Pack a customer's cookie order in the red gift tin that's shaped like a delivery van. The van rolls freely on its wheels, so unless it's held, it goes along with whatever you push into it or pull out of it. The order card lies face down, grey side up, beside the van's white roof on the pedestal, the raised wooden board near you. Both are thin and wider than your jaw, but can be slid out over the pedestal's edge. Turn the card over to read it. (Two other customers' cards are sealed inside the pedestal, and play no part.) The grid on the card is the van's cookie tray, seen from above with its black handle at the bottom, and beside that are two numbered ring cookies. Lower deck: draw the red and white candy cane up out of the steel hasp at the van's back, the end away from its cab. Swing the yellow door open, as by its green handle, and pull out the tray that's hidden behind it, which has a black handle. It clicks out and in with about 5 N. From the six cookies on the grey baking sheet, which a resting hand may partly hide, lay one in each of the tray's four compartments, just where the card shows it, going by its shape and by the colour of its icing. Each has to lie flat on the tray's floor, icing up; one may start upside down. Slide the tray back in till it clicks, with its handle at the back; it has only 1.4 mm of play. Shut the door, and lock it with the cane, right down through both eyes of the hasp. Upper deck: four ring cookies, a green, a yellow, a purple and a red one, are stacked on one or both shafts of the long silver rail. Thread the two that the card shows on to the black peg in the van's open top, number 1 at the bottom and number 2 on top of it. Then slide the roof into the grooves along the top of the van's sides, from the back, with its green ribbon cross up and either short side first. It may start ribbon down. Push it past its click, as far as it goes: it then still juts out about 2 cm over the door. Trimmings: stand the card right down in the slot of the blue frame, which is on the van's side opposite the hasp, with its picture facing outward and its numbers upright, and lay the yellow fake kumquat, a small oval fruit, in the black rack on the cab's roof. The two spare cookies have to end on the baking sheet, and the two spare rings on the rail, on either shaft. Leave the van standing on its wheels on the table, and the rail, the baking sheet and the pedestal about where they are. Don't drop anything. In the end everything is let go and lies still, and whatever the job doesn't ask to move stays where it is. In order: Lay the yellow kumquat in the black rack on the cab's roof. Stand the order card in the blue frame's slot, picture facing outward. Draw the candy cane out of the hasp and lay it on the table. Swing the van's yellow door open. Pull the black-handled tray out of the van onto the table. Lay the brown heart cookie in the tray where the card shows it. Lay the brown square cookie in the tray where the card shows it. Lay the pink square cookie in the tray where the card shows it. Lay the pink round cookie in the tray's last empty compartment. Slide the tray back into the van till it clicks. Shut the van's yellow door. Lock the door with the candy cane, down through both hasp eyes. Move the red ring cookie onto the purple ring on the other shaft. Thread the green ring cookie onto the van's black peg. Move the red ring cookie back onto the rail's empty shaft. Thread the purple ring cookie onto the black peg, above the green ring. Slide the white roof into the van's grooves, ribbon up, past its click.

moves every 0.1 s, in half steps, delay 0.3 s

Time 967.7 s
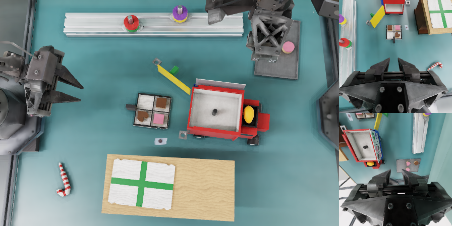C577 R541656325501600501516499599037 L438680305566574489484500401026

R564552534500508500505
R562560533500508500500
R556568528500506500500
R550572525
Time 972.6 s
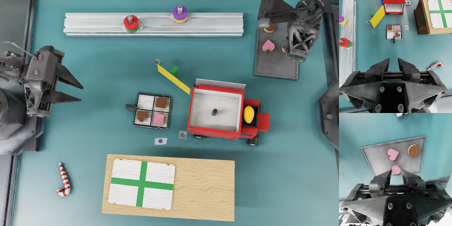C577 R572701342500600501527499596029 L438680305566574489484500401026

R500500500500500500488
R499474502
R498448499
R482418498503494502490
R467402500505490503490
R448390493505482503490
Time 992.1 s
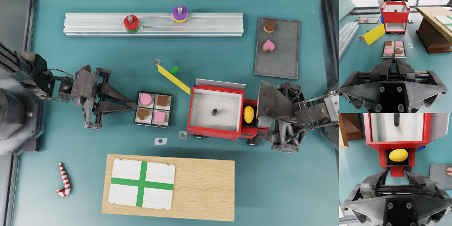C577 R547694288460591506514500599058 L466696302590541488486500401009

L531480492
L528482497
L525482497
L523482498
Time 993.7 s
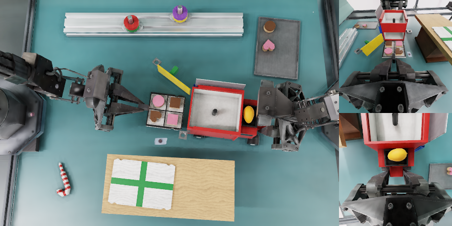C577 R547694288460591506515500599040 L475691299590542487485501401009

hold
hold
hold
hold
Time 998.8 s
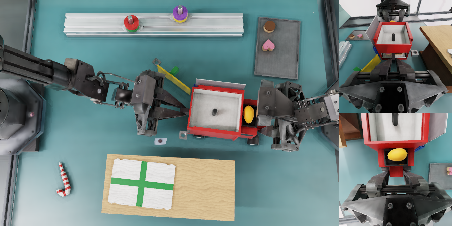C577 R547694288460591506515500599040 L501689296590540486484502401009

L517508499
L515506498
L515508498
L517508499
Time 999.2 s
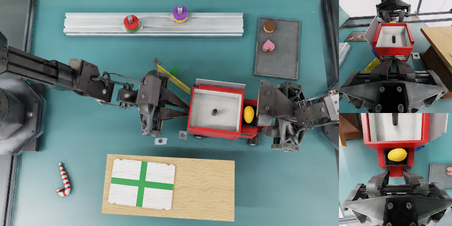C577 R547694288460591506515500599040 L504689295590541486484502401009

L517508499
L516508501
L519504500
L523502498
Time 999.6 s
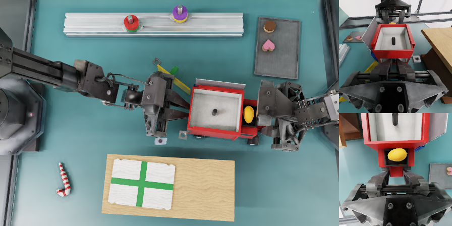C577 R547694288460591506515500599040 L507690295590541486484501401009

L500500500
R496498500 L500500500500500500491
R496500500
R496500500
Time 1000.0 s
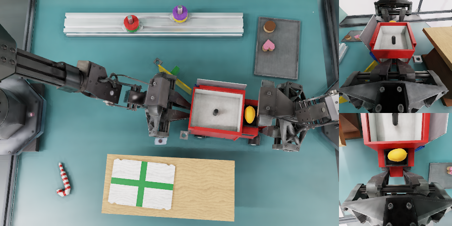C577 R548694288461592506515500599040 L508691295590542486484501401009

R496500500
R496500500 L500500500500500500515
R496500500 L502498501500500500516
R496500500 L502498501500500500513
hold
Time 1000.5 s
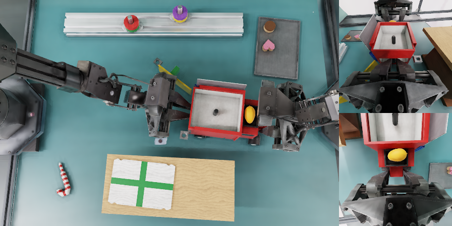C577 R548694288460592506515500599040 L508691295590542486484501401011

hold
hold
hold
L479498503
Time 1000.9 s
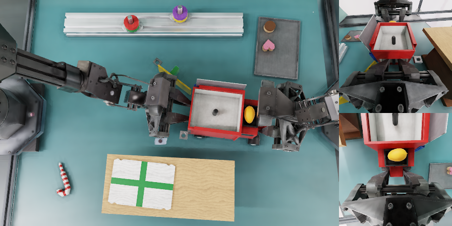C577 R547694288460592506514500599040 L508691295590542486484501401024

L456498505
L444484514502498504500
L442472525504496509500
L461466542509488520495
L481470549511484531495
L494474553514480537493
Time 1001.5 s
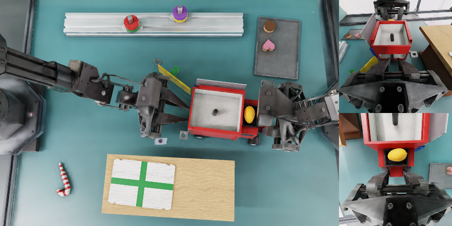C577 R547694288460592506514500599040 L502689294589543486484501401024

L503470554515478536500
L504470553516478534494
L506474546516480534500
L507480545512482536494
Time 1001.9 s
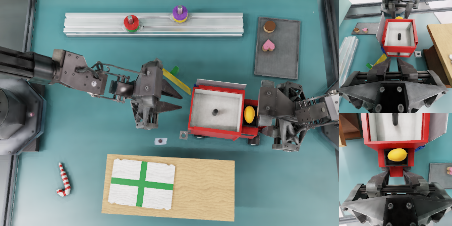C577 R547694288460592506514500599040 L499684303579561499494505400016

L509484541507484538500
L508494543497488538500
L507506545489492540500
L504520545479496537493
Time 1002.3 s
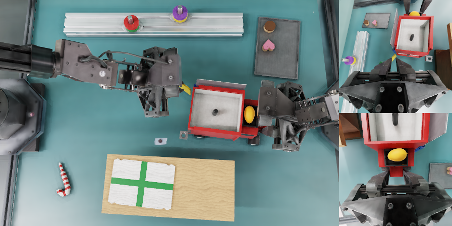C577 R547694288460592506514500599040 L500680310566574511502514401009

L503528544475498532493
L502526534479498522500
L502526520485498512500
L500526512494500506500
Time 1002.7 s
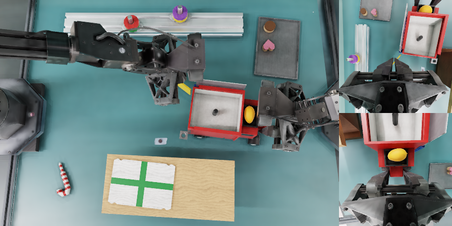C577 R547694288460592506514500599040 L501680316546589506500507400000

L500526507
L501526510
L499526509499500502500
L496528510
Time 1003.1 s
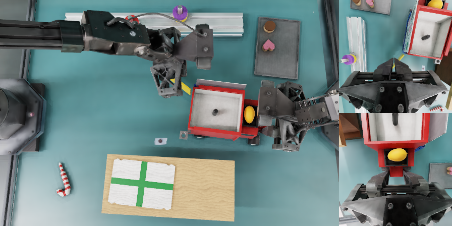C577 R547694288460592506514500599040 L501683318542591501500501400000

L495526511
L492522512
L492518509
L491516511
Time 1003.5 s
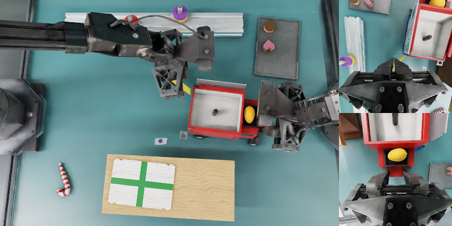C577 R547694288460592506514500599040 L502685318542591501500501400000

L492516509
L492514509
L492514509
L493512507
L495508504
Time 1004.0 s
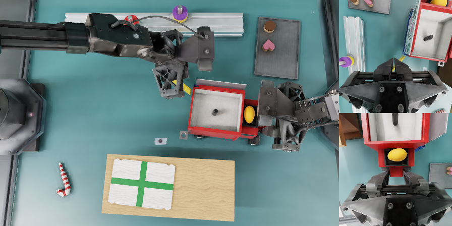C577 R547694288460592506514500599040 L502686318542591501500501400000

L497504501
hold
hold
L495502497
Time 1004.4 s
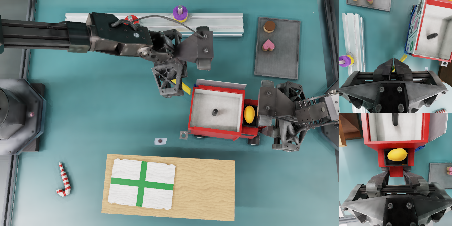C577 R547694288460592506514500599040 L502687319541591501500501400000

L491502492498500499500
L489500488
L491494485
L492488483500504496500
L493482481499504494500
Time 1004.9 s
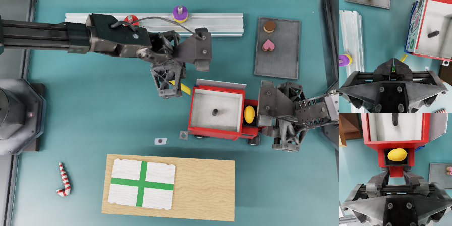C577 R547694288460592506514500599040 L500690318540592500501500400000

L494482480499504494500
L494482480499504494500
L496482476502504494500
L497482475501506491500
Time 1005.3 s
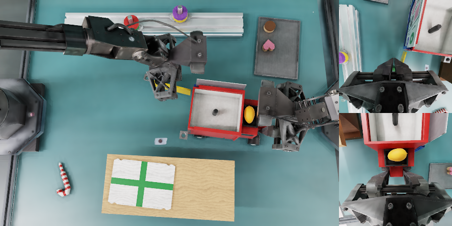C577 R547694288460592506514500599040 L498690318540592499500499400000

L497484472500506493500
L497484472500506493500
L498484473500506493500
L499484471501508491500
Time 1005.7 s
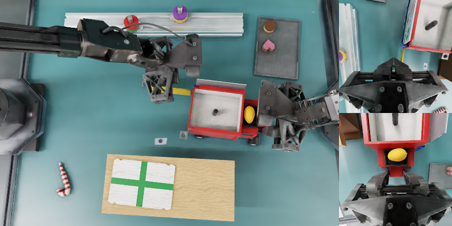C577 R547694288460592506514500599040 L496690316542591498499499400000

L500484469501508491500
L500484469500506493500
L502484471500506493500
L504486472500506493500
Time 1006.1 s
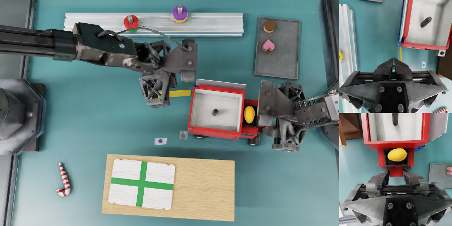C577 R547694288460592506514500599040 L495691313544590497497499400000

L505484470501508491500
L506486468501508491500
L505488470500508493500
L506488468500508493500
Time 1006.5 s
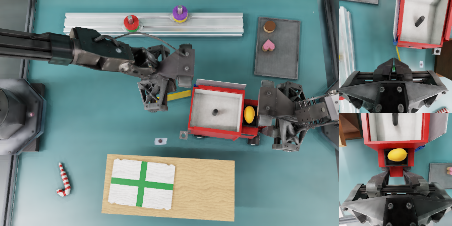C577 R547694288460591506514500599040 L495690310546589496495499400000

L507488467500508493500
L509488468500508493500
L509488468500508493500
L510488469499508494500
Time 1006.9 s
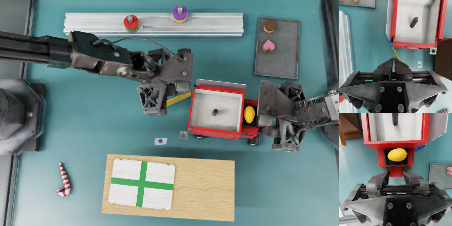C577 R547694288460591506514500599040 L495690307549587495492499400000

L512490470499508494500
L512490470499508494500
L516492472500506493500
L517494473502506494500
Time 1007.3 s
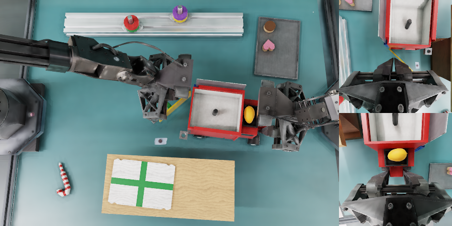C577 R547694288460591506514500599040 L496690304551586493489499401000

L519496474500506496500
L518496476500506496500
L523494479500506496500
L525494480499504494500
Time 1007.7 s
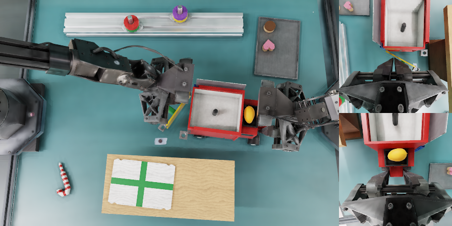C577 R547694288460591506514500599040 L498690302553585492487499401000

L528492482500504496500
L528492482
L527490484
L527492484
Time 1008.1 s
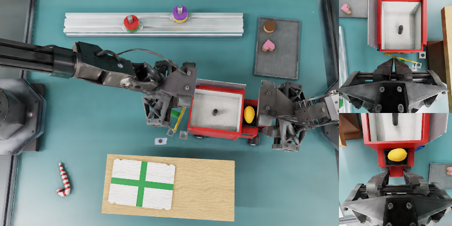C577 R547694288460591506514500599040 L500690300554584492486499401000

L527492484
L500500500500500500500
L500500500500500500500
hold
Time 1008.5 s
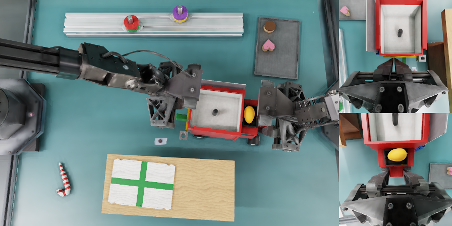C577 R547694288460591506514500599040 L502691300552585492485500401000

L502496497
L502496497
L477490499
L451482502499502502500
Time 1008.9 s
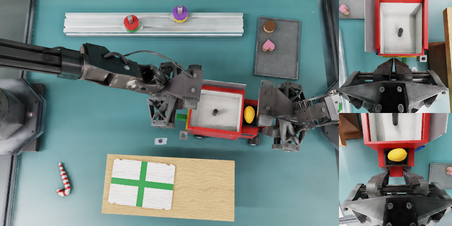C577 R547694288460591506514500599040 L502691300552585492485500401000

L437464495500510507514
L434454489500518512506
L440454476501526517505
L444456469502530523500
L444458465504532527500
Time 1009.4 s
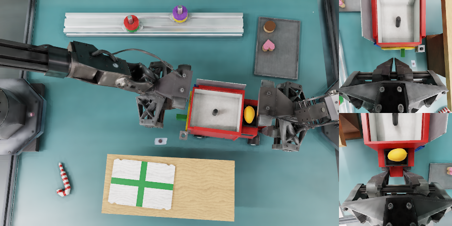C577 R547694288460591506514500599040 L492689299547588489480498402008

L446456461504536527500
L444458450506536525505
L439464447508532524505
L456472458506524516500
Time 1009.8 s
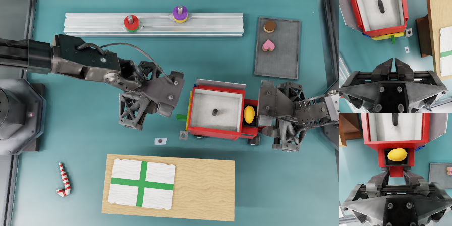C577 R547694288460591506514500599040 L481685295529594483464495407005

L456478458508520514500
L447484457508518514500
L438486449508520517500
L430490446511522519506
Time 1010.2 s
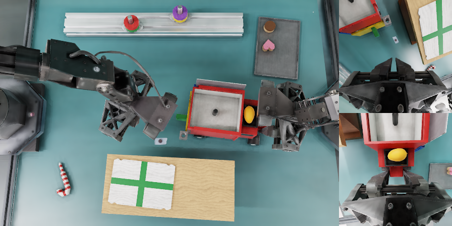C577 R547694288460591506514500599040 L472682288513598484450492413009

L425494447513522520506
L433492453513522517500
L432494454513524517500
L429494455515526517500
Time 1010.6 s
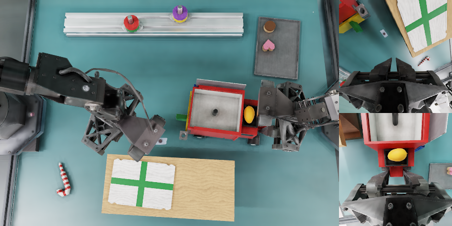C577 R547694288460591506514500599040 L462681281502599488443491418013

L441494462513522513500
L440496460515524514505
L436498459519528515505
L449498468514522511500
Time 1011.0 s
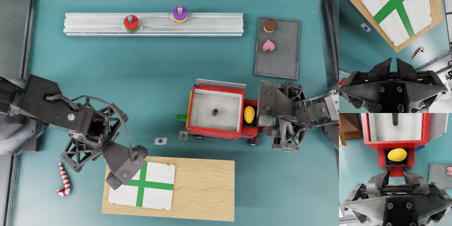C577 R547694288460591506514500599040 L450680273489599497432490428015

L448504467519524512500
L446510470523524512500
L435522464528532516505
L435532461531534518505
